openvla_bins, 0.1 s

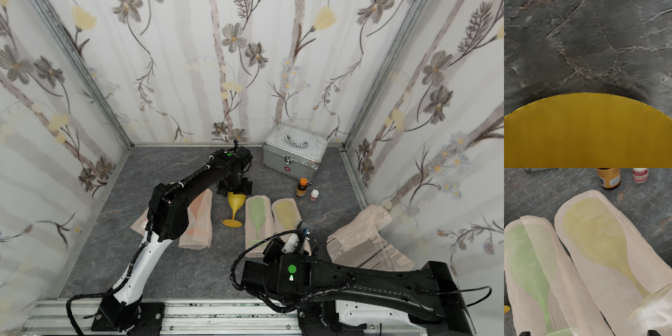R 98 217 619, 14 -24 96, 90 45 -1, 64. L -62 114 884, 11 59 80, 99 1 -15, 94. Camera 797, 0 -63 -78

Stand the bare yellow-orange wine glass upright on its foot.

116 136 131 135 112 131 173 128 128 128 128 128 128 255
